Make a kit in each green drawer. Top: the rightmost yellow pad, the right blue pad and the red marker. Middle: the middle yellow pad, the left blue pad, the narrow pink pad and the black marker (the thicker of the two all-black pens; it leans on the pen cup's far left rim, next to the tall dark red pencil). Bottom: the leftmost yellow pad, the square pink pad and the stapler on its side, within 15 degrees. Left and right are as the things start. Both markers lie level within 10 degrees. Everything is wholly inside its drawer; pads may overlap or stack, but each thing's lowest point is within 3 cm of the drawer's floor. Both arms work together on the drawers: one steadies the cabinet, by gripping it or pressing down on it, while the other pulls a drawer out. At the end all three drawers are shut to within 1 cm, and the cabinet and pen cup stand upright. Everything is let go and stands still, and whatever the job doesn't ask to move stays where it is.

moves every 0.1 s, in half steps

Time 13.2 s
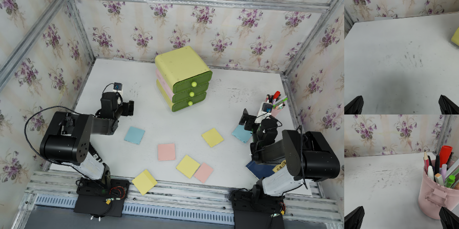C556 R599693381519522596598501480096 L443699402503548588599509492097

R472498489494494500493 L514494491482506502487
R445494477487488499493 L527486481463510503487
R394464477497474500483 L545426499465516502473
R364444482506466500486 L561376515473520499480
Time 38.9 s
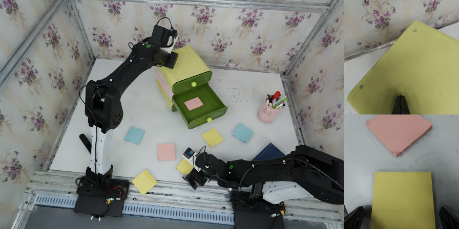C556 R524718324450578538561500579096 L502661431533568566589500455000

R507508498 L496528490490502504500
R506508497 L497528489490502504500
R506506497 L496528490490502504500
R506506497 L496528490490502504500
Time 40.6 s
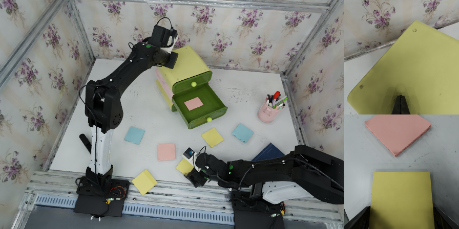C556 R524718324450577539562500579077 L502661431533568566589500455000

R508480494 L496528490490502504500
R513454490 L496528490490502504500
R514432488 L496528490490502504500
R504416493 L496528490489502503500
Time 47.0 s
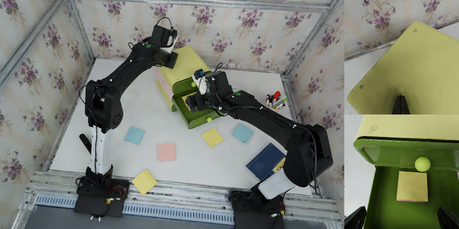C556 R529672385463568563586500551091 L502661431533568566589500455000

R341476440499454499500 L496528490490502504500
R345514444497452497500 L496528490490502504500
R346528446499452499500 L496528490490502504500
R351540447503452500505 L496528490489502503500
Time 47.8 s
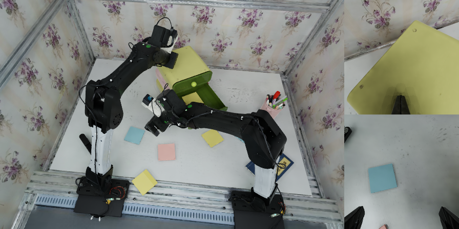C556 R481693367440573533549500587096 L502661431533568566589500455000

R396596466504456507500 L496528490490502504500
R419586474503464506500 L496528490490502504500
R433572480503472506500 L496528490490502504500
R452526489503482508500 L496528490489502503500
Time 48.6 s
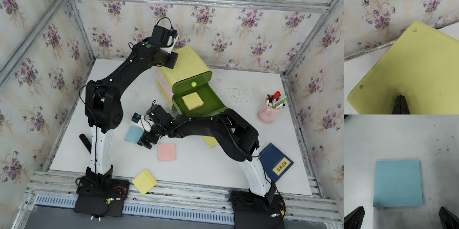C556 R470713363436574521532501595096 L502661431533568566589500455000

R483476497503496506500 L496528490489502503500
R484480496501496504500 L497528489490502504500
R490484496 L497528489490502504500
R497492497 L496528490489502503500
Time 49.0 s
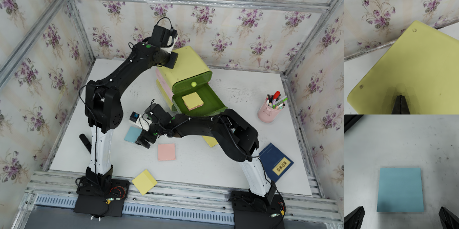C556 R467711363434572520530501595096 L502661431533568566589500455000

L496528490489502503500
L496528490490502504500
L497528489490502504500
L496528490490502504500
R487510504501500501500 L496528490490502504500
R472520509503498503500 L496528490489502503500
R470536507 L496528490489502503500
R480558506500498500500 L497528489490502504500
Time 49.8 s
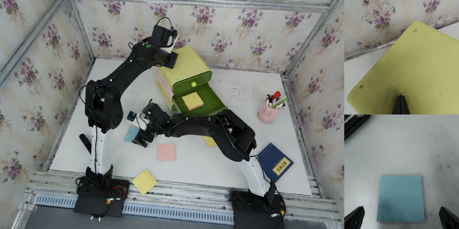C556 R464710364432570521529500596096 L502661431533568566589500455000

R497566500 L496528490490502504500
R500558500497500494500 L496528490489502503500
R500538500 L496528490489502503500
R500528500 L497528489490502504500
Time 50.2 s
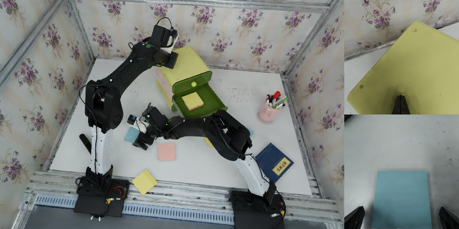C556 R464717363433572519529501596096 L502661431533568566589500455000

R499522501 L497528489490502504500
R499522501 L496528490489502503500
R499522501 L496528490489502503500
R500518500 L496528490489502503500
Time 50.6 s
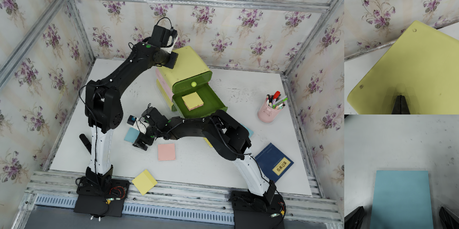C556 R464718364433572519528501596096 L502661431533568566589500455000

R501512501 L496528490490502504500
R503512500 L497528489490502504500
R504512499 L496528490489502503500
R506512497 L496528490489502503500
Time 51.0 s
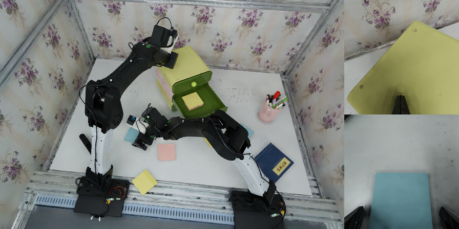C556 R463718364433571520528500596096 L502661431533568566589500455000

R507512498 L496528490490502504500
R507512498 L496528490490502504500
R507512498 L496528490490502504500
R506512497 L496528490489502503500
R507510498 L496528490489502503500
R507510498 L497528489490502504500
R506510497497502497460 L496528490490502504500
R506510497497502497460 L496528490489502503500
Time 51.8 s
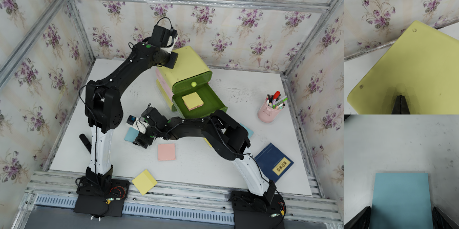C556 R463718364433571520528500596077 L502661431533568566589500455000

R507510496497502497460 L496528490489502503500
R507510496497502497460 L497528489490502504500
R507510496497502497460 L496528490490502504500
R507510496497500497460 L496528490489502503500
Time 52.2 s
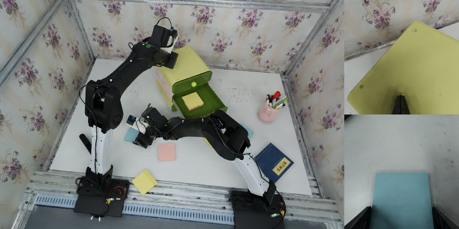C556 R463718364432571520528500596076 L502661431533568566589500455000

R511484494 L496528490489502503500
R518458493 L497528489490502504500
R521438493 L497528489490502504500
R524416493 L496528490489502503500
R515420496 L496528490489502503500
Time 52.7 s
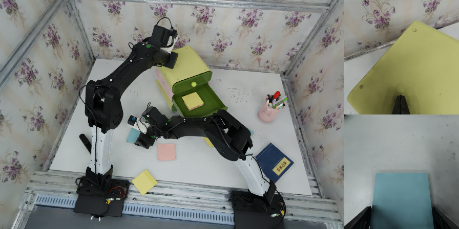C556 R465717362436575518529502596076 L502661431533568566589500455000

R504424501504500507490 L496528490489502503500
R493426507509500511490 L496528490490502504500
R489426511512500514490 L497528489490502504500
R489426511512500514490 L496528490489502503500
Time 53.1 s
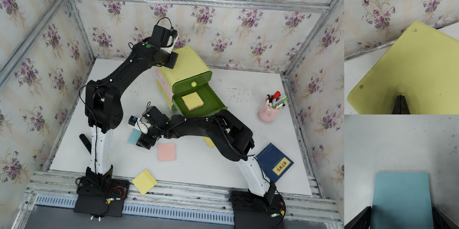C556 R468717361439577516529503596076 L502661431533568566589500455000

R487426513510500515490 L496528490490502504500
R485428513510498515490 L497528489489502503500
R480436514510498515490 L496528490489502503500
R483456512509498511490 L496528490490502504500
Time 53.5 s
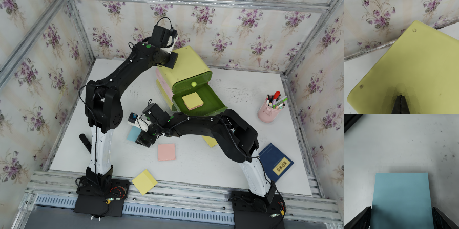C556 R467710361436575518529502596076 L502661431533568566589500455000

R486476509506498508490 L496528490490502504500
R489488509504498507490 L496528490489502503500
R490490507503498506490 L496528490489502503500
R493494504 L496528490490502504500
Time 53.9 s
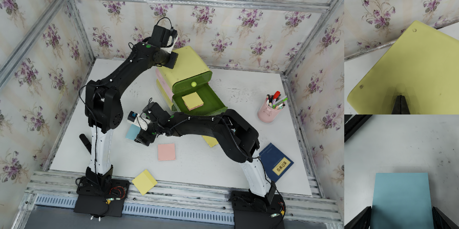C556 R466708362434573519529501596076 L502661431533568566589500455000

R494496503 L496528490490502504500
R496498501 L496528490489502503500
L496528490489502503500
L496528490490502504500
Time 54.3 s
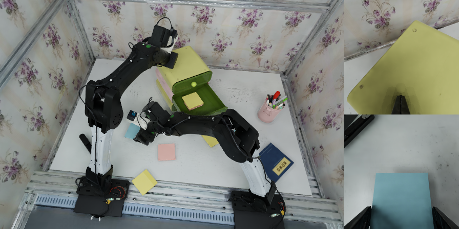C556 R465707362433572519528501596076 L502661431533568566589500455000

R501506499 L497528489490502504500
R501506499 L497528489489502503500
R501506499 L496528490489502503500
R501506499 L496528490489502503500
R501506499 L496528490490502504500
R501506499 L497526489490502504500
R532480495497512494490 L496528490489502503500
R562456493496524490490 L496528490489502503500
R597416489496536490490 L496528490490502504500
R619382487497542494490 L497528489490502504500
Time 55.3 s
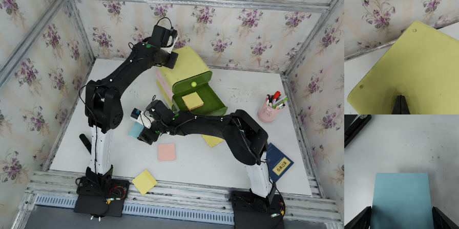C556 R473699361436573524536501593076 L502661431533568566589501455000

R630370492500546497490 L496528490489502503500
R637382497499548496490 L496528490489502503500
R646408508497550494490 L496528490489502503500
R653430515494550492490 L496528490490502504500
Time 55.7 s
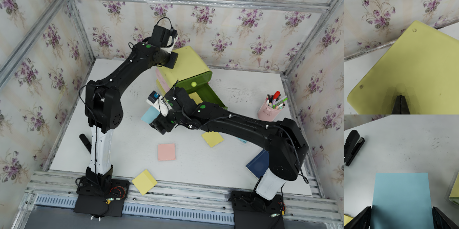C556 R488676361437568538552500586076 L502661431533568566589501455000

R659452534494552494490 L497528489490502504500
R659462549497554497490 L496528490489502503500
R657492568499554499490 L496528490489502503500
R651514583500552500490 L496528490490502504500
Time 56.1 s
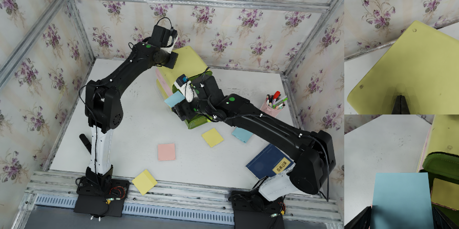C556 R514664372449565556574500567076 L502661431533568566589501455000

R634548594499548499490 L496528490489502503500
R617568603500544500490 L496528490489502503500
R568582594500532500490 L496528490490502504500
R527598584499520499490 L497528489490502504500
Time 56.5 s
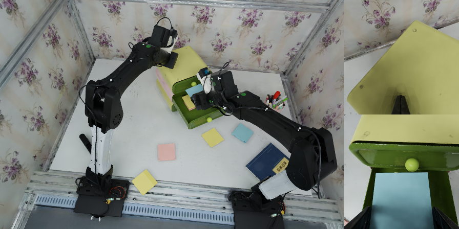C556 R532672388463566565587500549076 L502661431533568566589501455000

R495602568497512497490 L496528490489502503500
R482596555499506499490 L496528490489502503500
R485578541499506499490 L496528490489502503500
R491566530 L496528490490502504500
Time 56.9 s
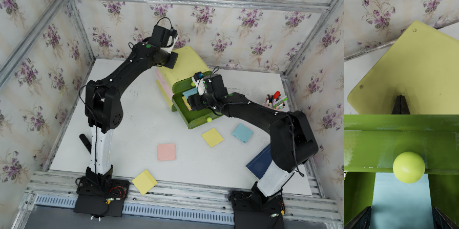C556 R530685395465569564588500548076 L502661431533568566589501455000

R496550518 L497528489490502504500
R502542513499506499490 L497528489489502503500
R503534506497504497515 L496528490489502503500
R506532500497504497515 L496528490489502503500
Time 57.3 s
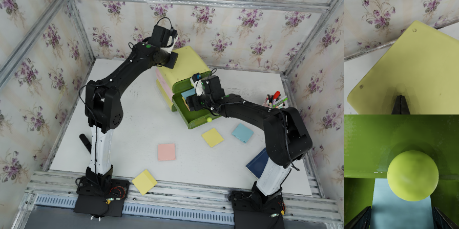C556 R529690398465568564588500548083 L502661431533568566589501455000

R506526497497504497514 L496528490490502504500
R506524497497504497500 L496528490490502504500
R507528496494504497500 L496528490489502503500
R508528494494504497500 L496528490489502503500
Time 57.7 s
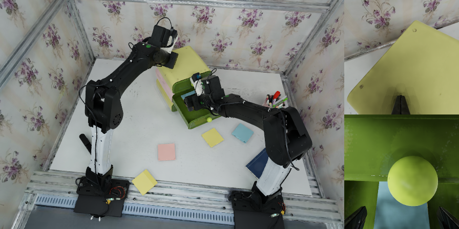C556 R528690398464567565588500548090 L502661431533568566589501455000

R508528494494504497500 L496528490490502504500
R506522494494504497500 L496528490490502504500
R504510499 L496528490489502503500
L496528490489502503500
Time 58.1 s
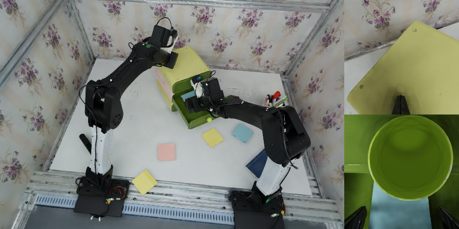C556 R529693397466569564589500546090 L502661431533568566589501455000

L496528490490502504500
L496528490490502504500
L496528490489502503500
L496528490489502503500
L496528490490502504500
L496528490490502504500
L496528490490502504500
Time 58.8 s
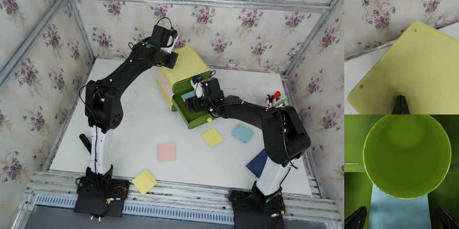C556 R530693397467569564589500546090 L502661431533568566589501455000

L496528490489502503500
L496528490489502503500
L496528490490502504500
R499496501 L496528490490502504500
R511480477496500496500 L496528490489502503500
R525464452490500493500 L496528490489502503500
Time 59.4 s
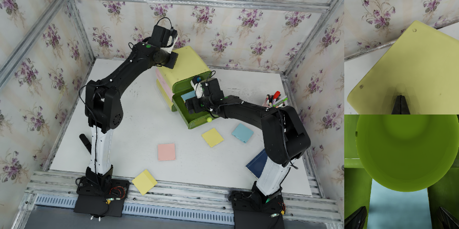C556 R530694397467571563589500546090 L502661431533568566589501455000

R531416427494492494500 L496528490490502504500
R533370415501484499500 L496528490490502504500
R568382433501480499482 L496528490490502504500
R604420453497478494482 L496528490489502503500
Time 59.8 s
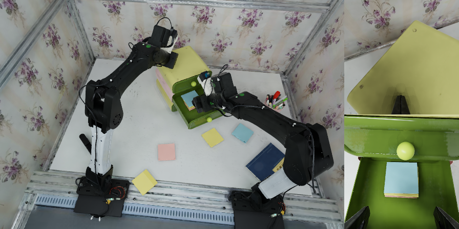C556 R538675387465570562587500549077 L502661431533568566589501455000

R641468478490482490471 L496528490489502503500
R648494482487480487481 L496528490490502504500
R638496481489474489472 L496528490489502503500
R631488483491470492481 L496528490489502503500
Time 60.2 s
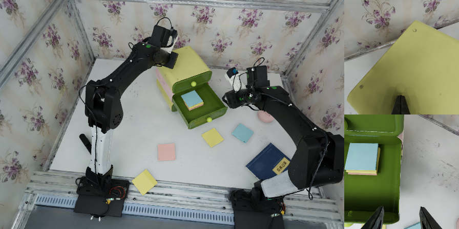C556 R566674388470576558587498549040 L502661431533568566589501455000

R630486487494470494471 L497528489490502504500
R627498490493470493481 L496528490490502504500
R626514488489470495480 L496528490489502503500
R624522487486470495489 L496528490489502503500
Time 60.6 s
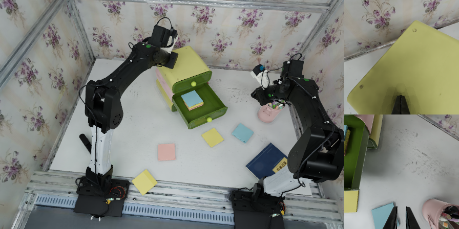C556 R593672389471579554585495552006 L502661431533568566589501455000

R626516491489474497491 L496528490490502504500
R624512493491478497500 L496528490490502504500
R603508497494482500500 L496528490489502503500
R583506500496484501500 L496528490489502503500
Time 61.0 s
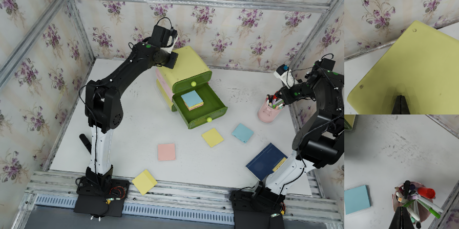C556 R619674391474582550584493554000 L502661431533568566589501455000

R537504497497486503500 L496528490489502503500
R500504492499486507500 L496528490489502503500
R477502489497488509500 L497528489490502504500
R477500492499490510500 L496528490490502504500
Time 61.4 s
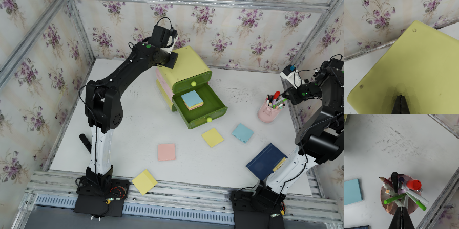C556 R624674391474583549582493556000 L502661431533568566589501455000

R479500493500492508500 L496528490489502503500
R482500496500492508500 L496528490489502503500
R486500497499494507500 L496528490490502504500
R489500497500496506500 L497528489489502503500
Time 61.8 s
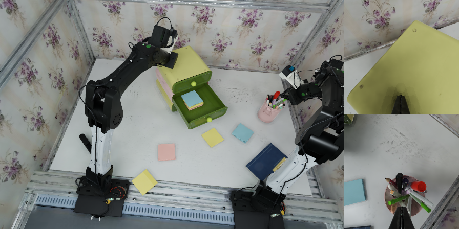C556 R622674390470582548581495559000 L502661431533568566589501455000

R494500500 L496528490489502503500
L496528490489502503500
L497528489490502504500
L497528489490502504500
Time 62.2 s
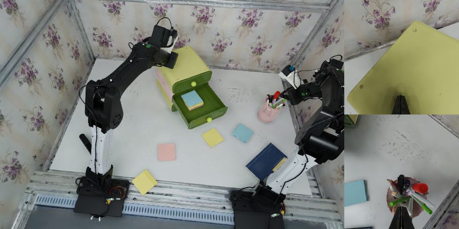C556 R621674390469582548580496559000 L502661431533568566589501455000

L496528490489502503500
L496528490489502503500
L496528490489502503500
L496528490489502503500
L496528490489502503500
R496520516501504499500 L496528490490502504500
R492538531504508496500 L496528490490502504500
R486556534503506497500 L496528490489502503500
R486562531500506497500 L496528490489502503500
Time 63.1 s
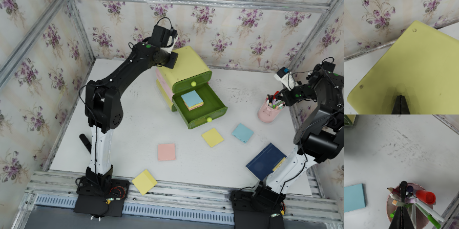C556 R618680393468581548580496559000 L502661431533568566589501455000

R496548527501506496500 L496528490489502503500
R500540523501506496500 L497528489490502504500
R502532518500506497500 L496528490490502504500
R499530516 L496528490489502503500
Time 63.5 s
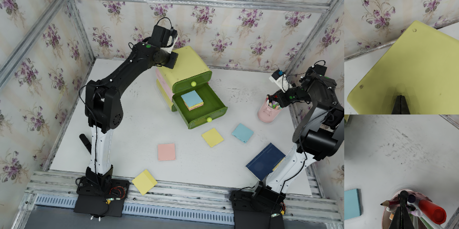C556 R617686396468581549581496559000 L502661431533568566589501455000

R500522508 L496528490489502503500
R501516504 L496528490489502503500
R503508503499504496521 L497528489489502503500
R504508501499502496521 L497528489490502504500
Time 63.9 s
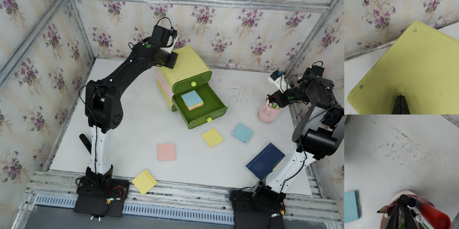C556 R617687397468581549581496558013 L502661431533568566589501455000

R504508501497502497515 L496528490489502503500
R503508500 L496528490489502503500
R503508500 L497528489489502503500
L497528489490502504500
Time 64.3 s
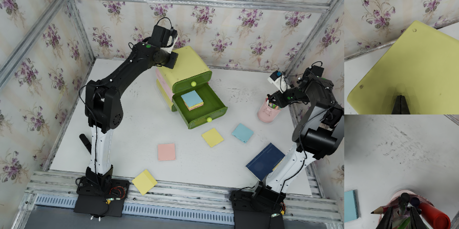C556 R617688397469582548581496558021 L502661431533568566589501455000

L496528490490502504500
L496528490489502503500
L496528490489502503500
L496528490490502504500
L497528489490502504500
L496528490489502503500
L496528490489502503500
L496528490489502503500
L496528490490502504500
L496528490489502503500
L496528490489502503500
L496528490489502503500
L496528490490502504500
R494498509 L497528489490502504500
R492498517500502500500 L496528490489502503500
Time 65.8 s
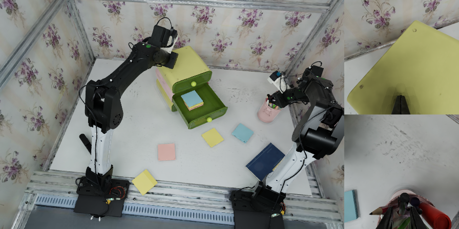C556 R617688397470582548582496558021 L502661431533568566589501455000

R488496524 L496528490489502503500
R486492531 L496528490489502503500
R490488524 L496528490489502503500
R496490516 L496528490490502504500
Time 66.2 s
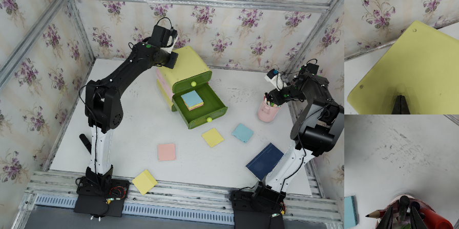C556 R615689400470583548582497557021 L502661431533568566589501455000

R502490507 L496528490489502503500
R502490507 L496528490489502503500
R502490507 L496528490490502504500
R502490507 L497528489490502504500
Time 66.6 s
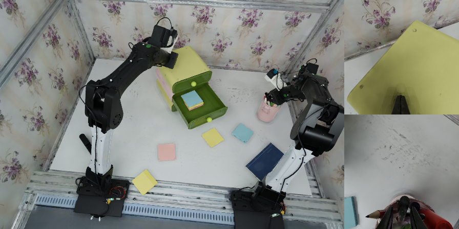C556 R615689400470583548582497557021 L502661431533568566589501455000

R500490506504498499495 L496528490489502503500
R500492503503498500495 L496528490489502503500
R500494503503498500494 L496528490490502504500
R499496501501498499494 L497528489490502504500
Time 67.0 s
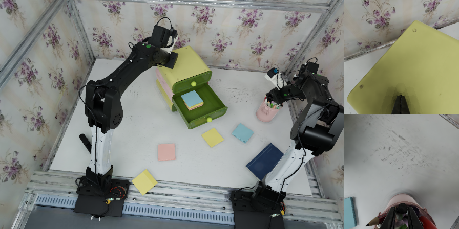C556 R615688401470582548582496557014 L502661431533568566589501455000

R500498500501498499495 L496528490489502503500
R499498499500498500495 L496528490489502503500
R499498499500498500495 L496528490490502504500
R499498499500498500495 L496528490490502504500
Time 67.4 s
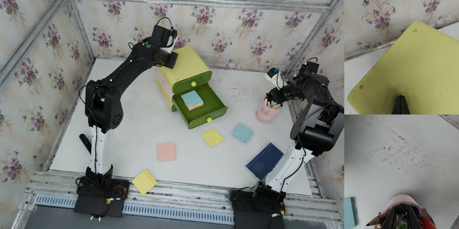C556 R615688401470582548582496557013 L502661431533568566589501455000

R492486500499500501507 L496528490489502503500
R484472502496500504500 L496528490489502503500
R479454510499500504500 L496528490489502503500
R479446513500502508500 L497528489490502504500
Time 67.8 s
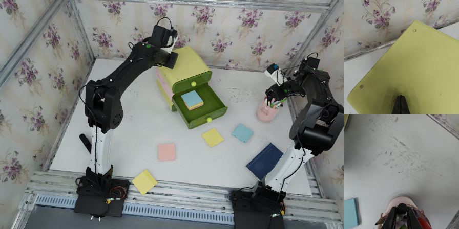C556 R613682403470582549581495559013 L502661431533568566589501455000

R483446514503504508500 L497528489490502504500
R487446513504504510500 L496528490489502503500
R490468507502504507500 L496528490489502503500
R493486502499502507500 L496528490489502503500
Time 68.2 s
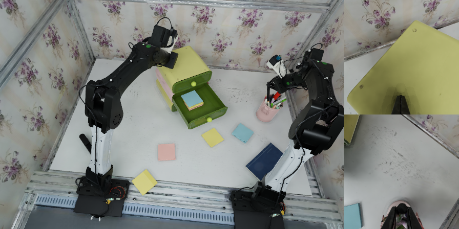C556 R612674406469579552581493558013 L502661431533568566589501455000

R496502499497502506500 L497528489490502504500
R497504497497502506500 L497528489489502503500
R499504499 L496528490489502503500
L496528490489502503500
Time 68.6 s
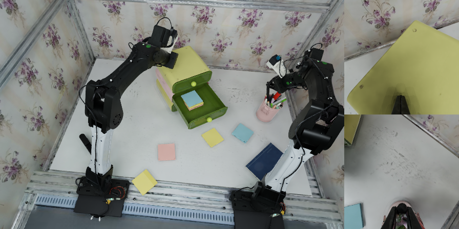C556 R612674406468579552581494558013 L502661431533568566589501455000

L496528490490502504500
L496528490490502504500
L496528490489502503500
L496528490489502503500
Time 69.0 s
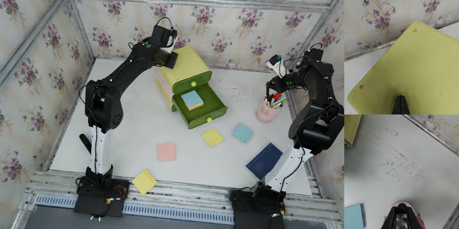C556 R611674406468579552582496557013 L502661431533568566589501455000

L496528490490502504500
L496528490490502504500
L496528490489502503500
R489464497506498511500 L496528490489502503500
R479430496513496524500 L497528489489502503500
